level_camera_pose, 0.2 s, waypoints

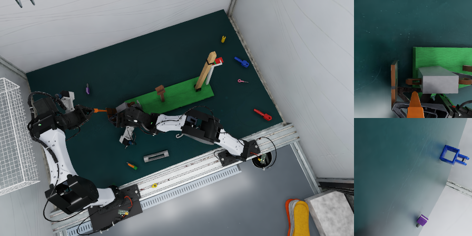R -293 1045 255, -87 47 15, -49 -85 -18, 70. L -365 911 259, 40 76 51, 76 -58 28, 13. Camera 1093, 0 97 25, 100 0 0
R427761314413547515451415482070 L409728315540576551576442528013

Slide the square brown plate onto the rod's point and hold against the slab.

R428760314412546515452414482029 L409728315540576551576442528000
